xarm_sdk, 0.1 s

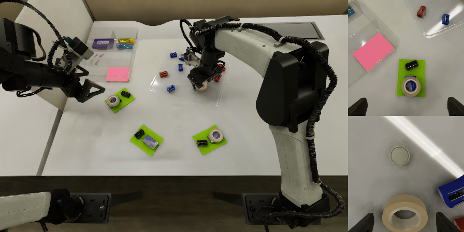R 445 -109 21, 3 3 -100, 61 -79 0, 71. L 367 265 148, 45 -45 -77, -71 -70 0, 93. Camera 59 -7 541, 42 2 -91, 0 -100 -3
right.set_servo_cartesian([445.0, -109.0, 20.7, -179.9, -2.5, 37.8])
right.set_gripper_position(638)
left.set_servo_cartesian([367.2, 265.3, 148.3, -179.9, -39.9, -45.3])
left.set_gripper_position(840)

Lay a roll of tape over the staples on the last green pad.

right.set_servo_cartesian([445.1, -109.0, 13.8, -179.8, -2.4, 37.8])
right.set_gripper_position(640)
left.set_servo_cartesian([367.2, 265.2, 148.3, -179.8, -39.9, -45.4])
left.set_gripper_position(848)
